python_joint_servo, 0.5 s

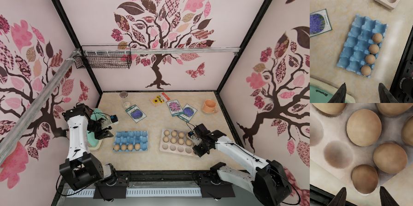R joints 25 62 34 -57 0 -9, 147 -235 62, 8 4 -100, 57 -82 1, 49. L joints 23 76 75 -91 29 93, 209 307 219, 17 -44 -88, -93 -36 1, 50. Camera -131 43 888, 64 0 -77, -1 -100 -1
right.servo_j([0.435, 1.083, 0.599, -0.993, -0.001, -0.156])
right.gripper.move(0.049)
left.servo_j([0.409, 1.319, 1.307, -1.581, 0.502, 1.619])
left.gripper.move(0.050)

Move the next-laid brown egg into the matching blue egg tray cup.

right.servo_j([0.433, 1.273, 0.681, -0.999, 0.004, -0.149])
left.gripper.move(0.049)
